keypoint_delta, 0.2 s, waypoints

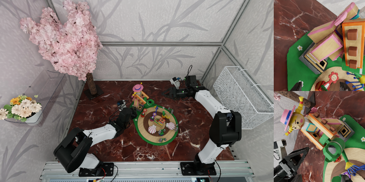R 191 673 533, -85 47 25, 53 79 31, 49. L -30 764 472, 28 45 85, 79 -60 6, 45. Camera 882, 0 77 64, 100 0 0

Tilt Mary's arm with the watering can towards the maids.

R500499500497498499503505502 L492495516522438499534464518
